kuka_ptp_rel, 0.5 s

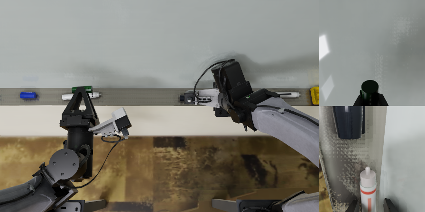R joints 26 96 49 -16 13 -69, 339 -177 20, 48 0 -88, 88 3 47, 31. L joints -50 77 7 72 -51 90, 284 185 171, 100 2 3, 3 -2 -100, 18. Camera 62 9 787, 29 -1 -96, 0 -100 1

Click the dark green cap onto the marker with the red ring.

R: PTP_REL {A1 -0.10, A2 0.59, A3 0.27, A4 0.22, A5 0.16, A6 -0.11}
R: GRIP(24.0)
L: GRIP(0.0)
